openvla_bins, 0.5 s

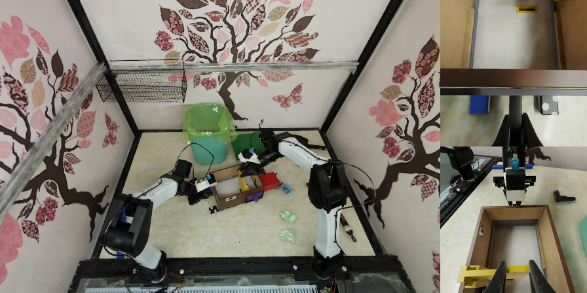R 93 112 856, -81 54 22, -30 -71 63, 26. L -67 221 899, 57 39 72, 31 71 -63, 12. Camera 889, -1 -64 -76

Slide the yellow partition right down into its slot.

131 129 132 131 132 124 0 125 132 128 124 124 128 13
